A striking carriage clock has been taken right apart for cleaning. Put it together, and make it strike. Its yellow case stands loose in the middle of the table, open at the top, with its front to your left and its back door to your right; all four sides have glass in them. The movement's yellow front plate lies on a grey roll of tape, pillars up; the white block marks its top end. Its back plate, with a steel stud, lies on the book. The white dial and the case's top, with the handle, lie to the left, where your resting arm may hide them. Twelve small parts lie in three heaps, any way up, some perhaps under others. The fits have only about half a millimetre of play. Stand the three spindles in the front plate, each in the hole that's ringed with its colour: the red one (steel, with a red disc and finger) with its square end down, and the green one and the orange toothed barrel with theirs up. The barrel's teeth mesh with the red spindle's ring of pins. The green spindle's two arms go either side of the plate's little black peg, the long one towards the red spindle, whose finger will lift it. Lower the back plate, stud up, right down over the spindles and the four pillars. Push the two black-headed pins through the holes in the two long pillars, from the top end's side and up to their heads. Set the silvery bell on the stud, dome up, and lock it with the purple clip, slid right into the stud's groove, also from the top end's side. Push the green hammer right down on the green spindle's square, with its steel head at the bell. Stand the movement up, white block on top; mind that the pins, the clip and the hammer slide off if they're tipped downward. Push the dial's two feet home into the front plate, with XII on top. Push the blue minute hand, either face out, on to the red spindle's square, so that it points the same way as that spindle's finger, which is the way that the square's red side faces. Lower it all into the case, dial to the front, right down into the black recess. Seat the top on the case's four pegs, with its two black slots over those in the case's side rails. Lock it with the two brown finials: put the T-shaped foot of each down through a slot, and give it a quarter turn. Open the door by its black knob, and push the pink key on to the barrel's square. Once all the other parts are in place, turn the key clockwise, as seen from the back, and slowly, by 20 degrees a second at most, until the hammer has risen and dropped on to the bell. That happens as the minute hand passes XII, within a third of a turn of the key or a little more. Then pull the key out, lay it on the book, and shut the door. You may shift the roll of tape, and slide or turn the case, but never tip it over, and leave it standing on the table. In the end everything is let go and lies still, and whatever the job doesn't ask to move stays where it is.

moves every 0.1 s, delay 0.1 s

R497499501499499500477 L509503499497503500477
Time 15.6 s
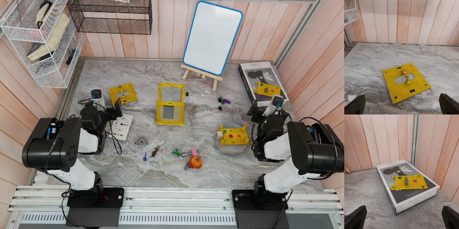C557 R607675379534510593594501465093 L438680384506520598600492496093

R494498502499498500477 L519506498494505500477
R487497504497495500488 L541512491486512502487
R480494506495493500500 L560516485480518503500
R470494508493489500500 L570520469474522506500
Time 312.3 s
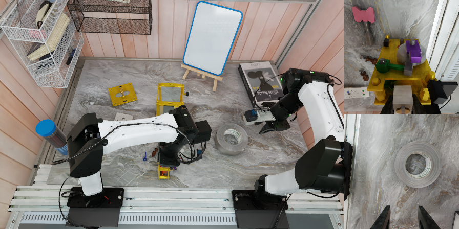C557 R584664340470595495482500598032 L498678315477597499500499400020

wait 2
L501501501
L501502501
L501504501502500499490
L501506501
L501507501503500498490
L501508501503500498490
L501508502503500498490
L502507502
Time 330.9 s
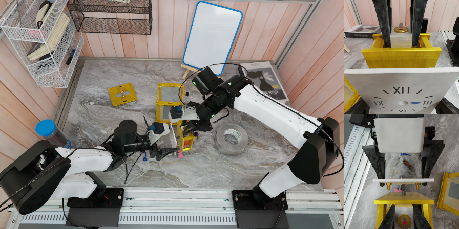C557 R515661337443581485475500597020 L508675335594524525526501403080

L498500500
L498500500
hold
hold
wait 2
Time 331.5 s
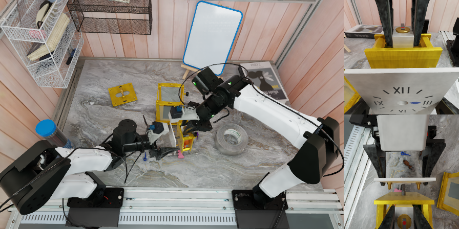C557 R515661337443581485475500597020 L508674335594523525525501403080

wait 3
L500501499
L501502498
L503502498
L504503499
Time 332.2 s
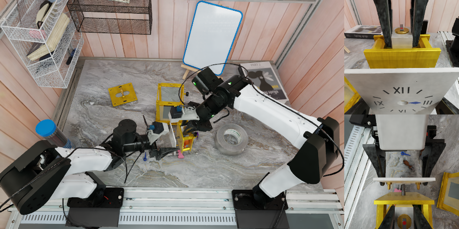C557 R515661337443581485475500597020 L508674335594523525525501403080

L505503500
L506503500
L506502501
L505501502
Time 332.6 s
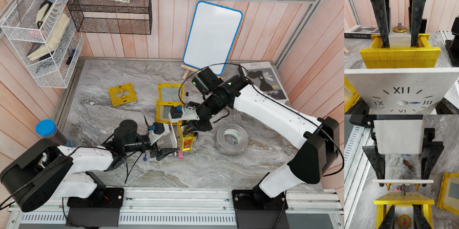C557 R515661337444581485475500597020 L509675334594523524525501403080

L504499503
L504498502
L503497502
L503497502
L503498502
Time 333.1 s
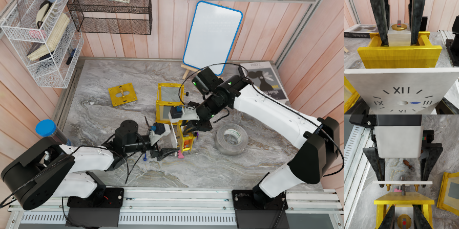C557 R515661337444581485475500597020 L509675334594524524525501403080

L503498502
L502499502
hold
hold
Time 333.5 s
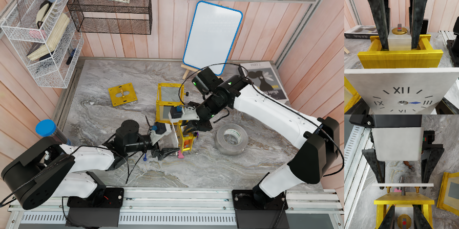C557 R515661337444581485475500597020 L510675335594523525525502403080

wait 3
L502499500
L504499501
L506499501
L506500502
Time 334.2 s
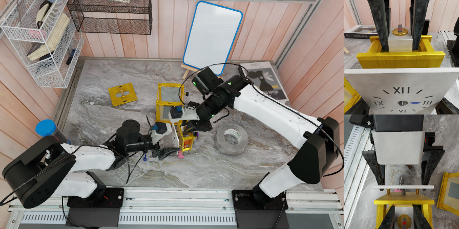C557 R515661337444581485475500597020 L511675335594524525525501403080

L504500502
L502500501
hold
hold
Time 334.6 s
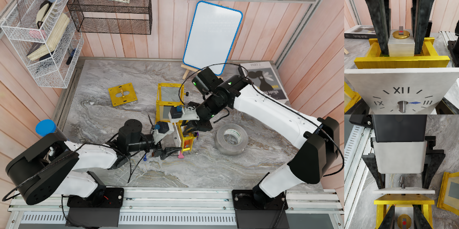C557 R515661337444581485475500597020 L512675336594524525526501403080

hold
L502500500
L504500501
L505499501
L505499501
L503500501
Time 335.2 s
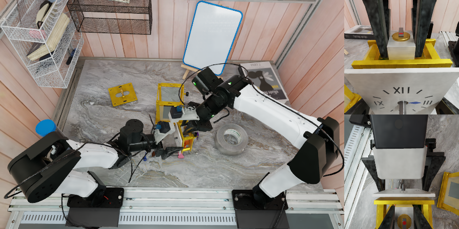C557 R515661337444581485475500597020 L513675336594524525526501403080

L502499501
L502499500
R498499499
R498499499
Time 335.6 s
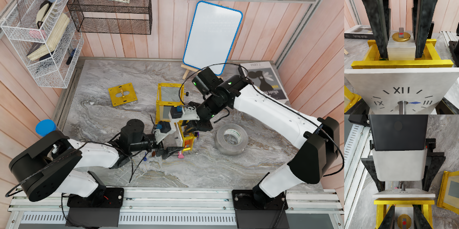C557 R516661337444582486476500597020 L514675336594524526526501403080

R498499500
hold
R499499500
R498499500
R498499500
R498499500
hold
hold
L500499500500501499514
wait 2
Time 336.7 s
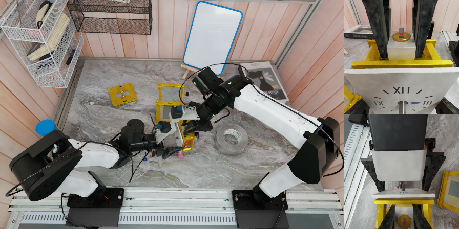C557 R515661337444582486476500597020 L514674336594522526526502403091

L499503498499501501490
R502500498 L498507497498500502489
R503501497 L497507498498500502493
R502501499 L497507497498500502500
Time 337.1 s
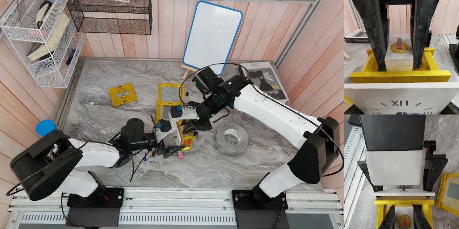C557 R515661337443581486476500597020 L515673337594521526526503403082

R502501499 L498507497498500502500
R502501499 L498507497498500502500
R502500500 L498506498498500502511
L498506498498500502511
L498504498499500501507
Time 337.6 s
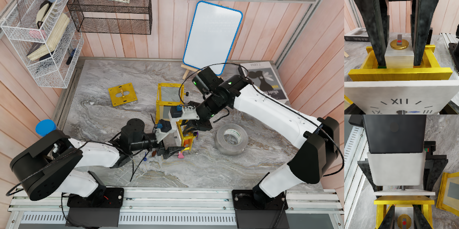C557 R515661337443581486476500597020 L514674336594523525526502403089

L499501499
hold
L500497501
L500497501
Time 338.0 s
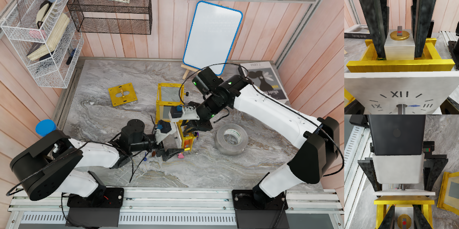C557 R515661337443581485476501597020 L514675336594524525526501403092

L500497501
L500498501
L500498501
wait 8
L498499501
L496499502
L493500500
L489501499
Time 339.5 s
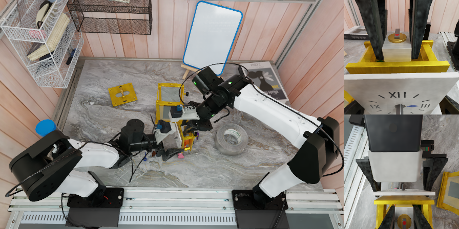C557 R515661337444581486476500597020 L514674336594523524525501403092

L485503497
L484504495
L484507495
L485509494498500503500
